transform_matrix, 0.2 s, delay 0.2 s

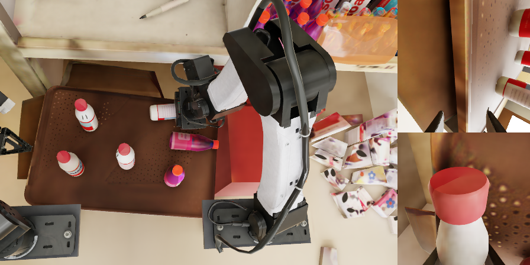R 298 -87 357, 23 28 -93, -96 -8 -26, 40. L 202 290 348, -7 -76 -65, -10 -64 76, 41. Camera -4 12 1184, 28 -17 -95, -5 -99 16
right matrix: 0.146 -0.962 0.232 0.298 -0.957 -0.077 0.280 -0.087 -0.251 -0.262 -0.932 0.357; gripper: 0.040
left matrix: 0.993 -0.098 -0.068 0.202 -0.115 -0.642 -0.758 0.290 0.031 0.760 -0.649 0.348; gripper: 0.041

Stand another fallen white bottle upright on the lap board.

right matrix: 0.144 -0.965 0.220 0.287 -0.958 -0.080 0.276 -0.087 -0.249 -0.251 -0.936 0.390; gripper: 0.000
left matrix: 0.993 -0.098 -0.067 0.202 -0.115 -0.642 -0.758 0.290 0.032 0.760 -0.649 0.348; gripper: 0.042
